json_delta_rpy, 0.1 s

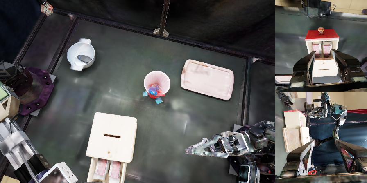R -73 -185 225, -50 87 -1, 0 1 100, 58. L -237 30 149, 8 0 -100, -13 99 -1, 41. Camera -116 -45 723, 32 9 -94, 27 -96 0

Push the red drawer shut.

{"right": {"grip": 0.94}, "left": {"position": {"x": -5.2, "y": -1.3, "z": -4.9}, "rotation": {"roll": -0.1, "pitch": -1.4, "yaw": 0.2}, "grip": 0.69}}
